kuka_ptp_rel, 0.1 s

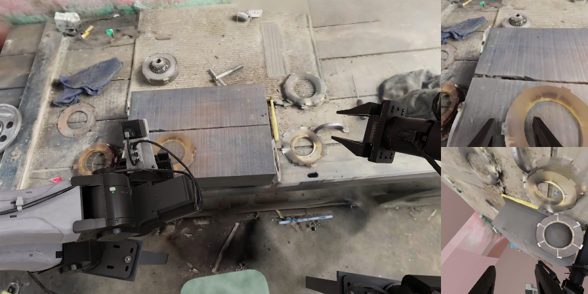R joints 6 69 43 -24 -37 100, 293 -173 152, 43 66 -62, -85 6 -53, 46. L joints -66 68 32 -44 -54 -76, 206 200 106, 78 25 -57, 28 -96 -4, 41. Camera 24 2 597, 40 11 -91, 14 -99 -5

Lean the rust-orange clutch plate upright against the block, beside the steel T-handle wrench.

L: PTP_REL {A1 0.01, A2 0.08, A3 0.07, A4 0.00, A5 0.02, A6 0.05}
L: GRIP(29.1)
